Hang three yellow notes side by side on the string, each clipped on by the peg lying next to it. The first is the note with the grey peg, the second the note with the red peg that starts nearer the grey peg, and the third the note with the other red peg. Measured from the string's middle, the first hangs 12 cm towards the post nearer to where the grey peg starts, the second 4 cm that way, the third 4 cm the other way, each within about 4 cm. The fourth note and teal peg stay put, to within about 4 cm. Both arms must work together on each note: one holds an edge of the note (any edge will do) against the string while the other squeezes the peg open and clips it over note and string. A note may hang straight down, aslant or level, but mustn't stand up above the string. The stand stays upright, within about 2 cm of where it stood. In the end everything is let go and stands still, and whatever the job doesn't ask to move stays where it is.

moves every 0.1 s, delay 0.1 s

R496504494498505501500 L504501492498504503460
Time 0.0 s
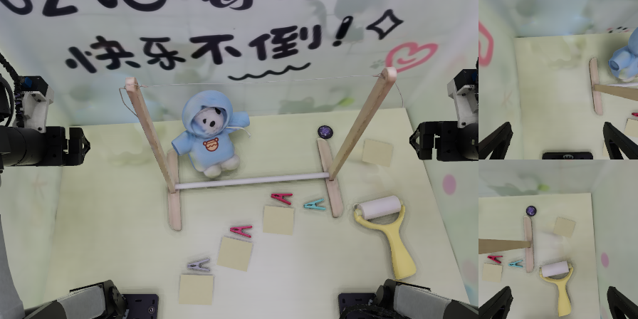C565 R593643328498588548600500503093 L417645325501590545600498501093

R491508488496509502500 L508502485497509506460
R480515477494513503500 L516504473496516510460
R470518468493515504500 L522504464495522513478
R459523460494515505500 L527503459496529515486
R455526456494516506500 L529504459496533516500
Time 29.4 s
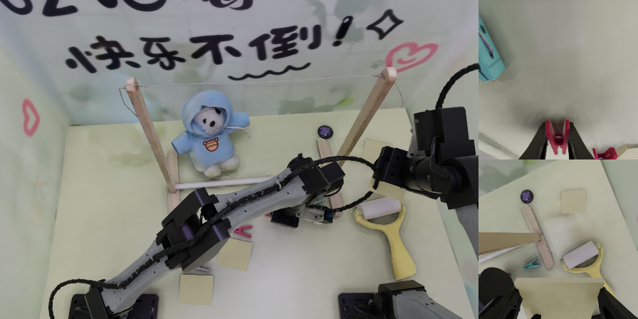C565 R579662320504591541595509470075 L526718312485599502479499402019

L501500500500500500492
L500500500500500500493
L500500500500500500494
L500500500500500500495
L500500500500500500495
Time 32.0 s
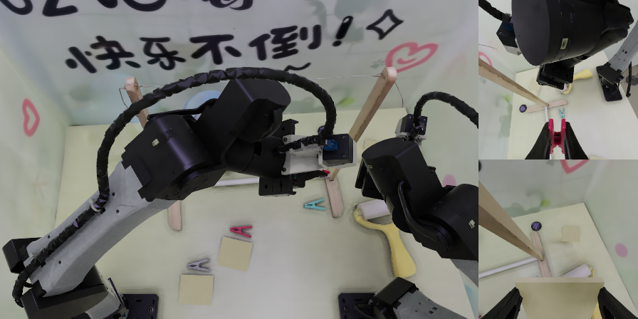C565 R567645318521564574598491480075 L533614305586550509496524403015

R470430514538494483500 L492415514514505466500
R461433514536494486500 L490428517513505472500
R455438513534495489500 L488436518513504476500
R456451511529497496500 L488445519512504480500
R458461508525498502500 L492458521510504485500
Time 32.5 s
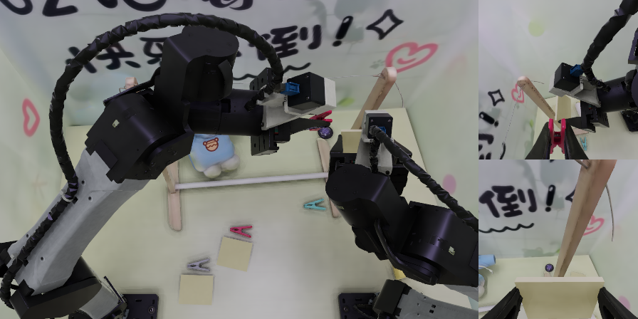C565 R549627322514527595598481491075 L529596315596525513504533406015

R466467507522498508500 L496472522508504489500
R471469506520498512500 L497480520506503492500
R477470505519498514500 L497483514506503493500
R479470505518497515500 L496480510507503493500
R479471504518495514500 L495480505507502493500
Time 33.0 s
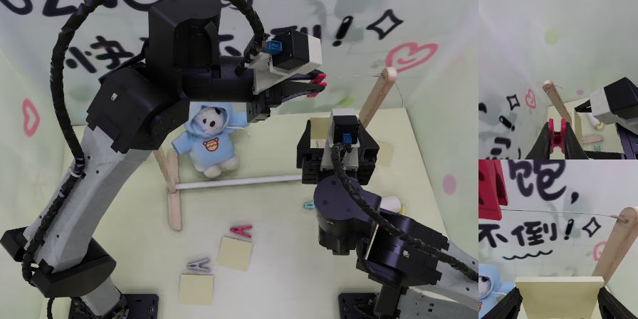C565 R537620325508507599599490493075 L528594325597520513506533406015

R479472504518494513500 L495480504507502494500
R479474503519492511500 L496482501507502494500
R478475503519491509500 L497482499507502494500
R481478503518491505500 L497484498506502495500
R483480503518491503500 L498484498506502495500
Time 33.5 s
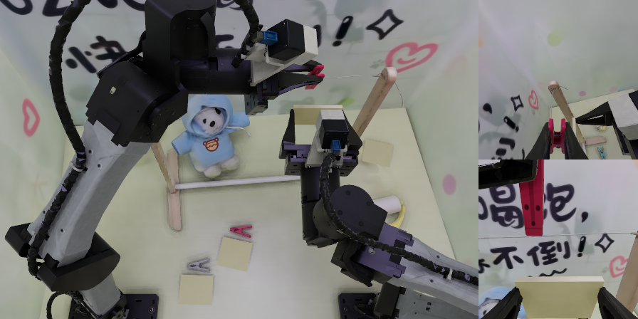C565 R529617328500490600600498499075 L528593326597519514506534406015

R486484502515493502500 L498484498506502495500
R489487502513494501500 L498484498506502495500
R492491501509496500500 L497485498506502495500
R495495501507497499500 L498487498506501496500
R497496500505498500500 L498490498504501497500
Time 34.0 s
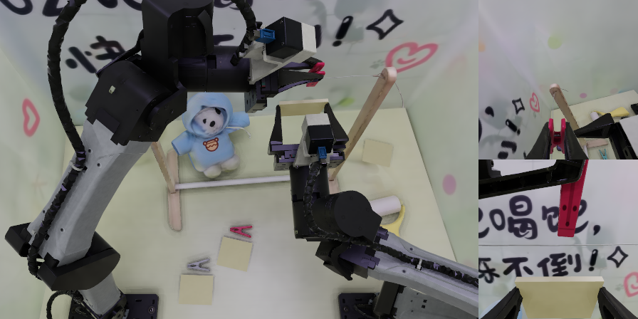C565 R525616329495479598600496504075 L528591327598516513506537407015

R497496500503498500500 L498494497503500498500
R497496499503498501500 L498496497
R498496499502498501500 L498498498
R498496499502498501500 L498498497
R498497499 L498499498
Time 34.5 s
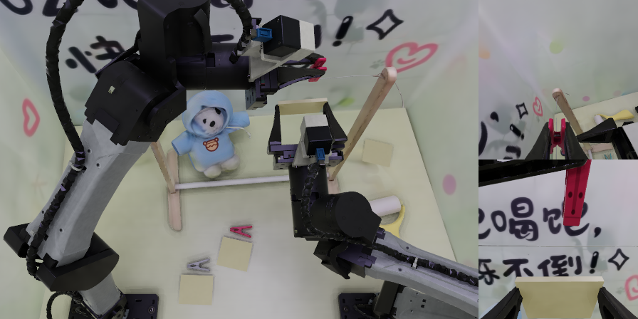C565 R525616329494478597600496505075 L528589326598514513506539408015

R499497500 L498500499
R499498500
L501502501
L501503501
L501503502
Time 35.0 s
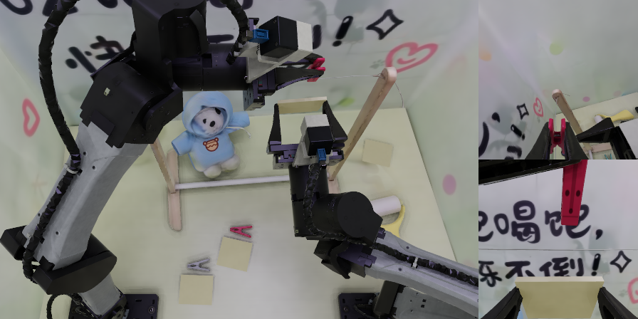C565 R524615329493476597600496506075 L527588326598513513506539408015

L501502501
hold
hold
hold
hold
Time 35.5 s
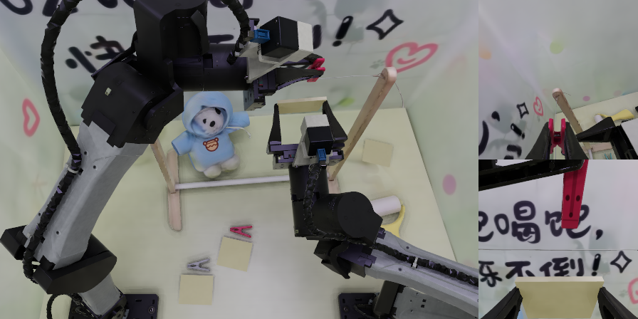C565 R524615329493476597600496506075 L527589326598514513507539408015

hold
R500500504501500500500 L499501501
R500499508503500500500 L497502502
R499497514505499501500 L496504502500500501500
R499495516507498502500 L495506503
R498492515508498502500 L495506504
R498488513508498503500 L495506503
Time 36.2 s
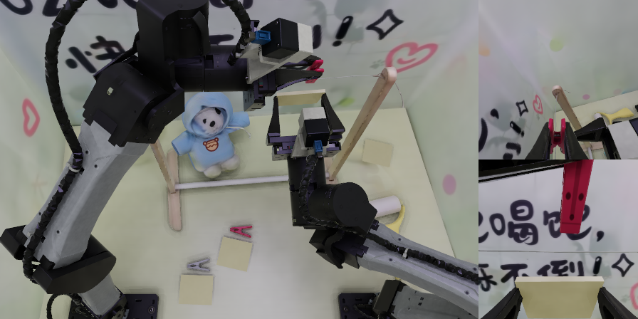C565 R524616335494473596600495505075 L527592327598516514507538408015

R498486507507498502500 L496504502
R499484503506498503500 L497502502
R500483499505498503500 L497499501
R501483498504499503500 L497498501502501498500
R501485498503499503500 L497497499
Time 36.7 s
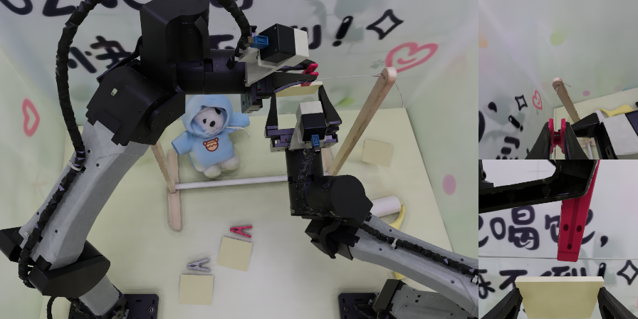C565 R523615337492469595600495507075 L526595329597517515508537408015

R501486498502500503500 L497496498
R502486498502500503500 L498495498
R502486499502500503500 L498495498
R502487499502500503500 L498496499
R502487499502500503500 L498496499
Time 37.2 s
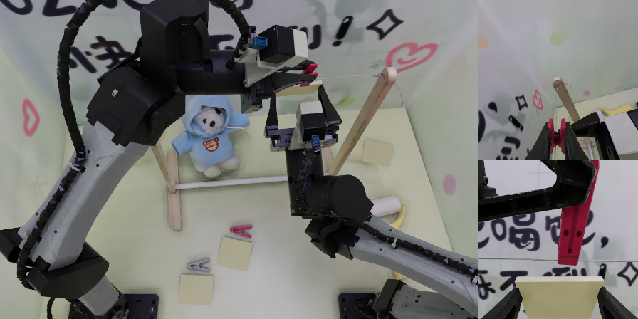C565 R523615337492468594600495507075 L526595329598516515508538408015

R501489499 L498496498
R501494499 L498497498
R501497499 L499499498
hold
hold
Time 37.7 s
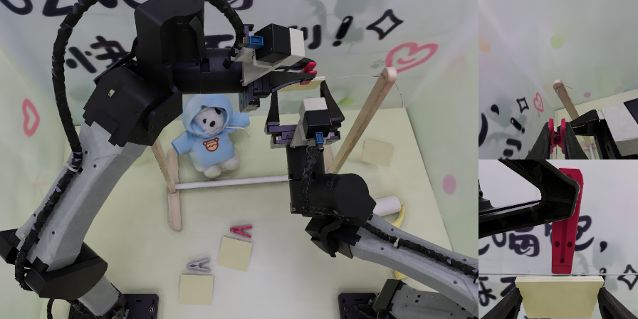C565 R524612337492467594600497507075 L526593328598515514507539408015

L501502501
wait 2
L500502503
L500503505
L500506506
L500509506
R500499499 L501513506
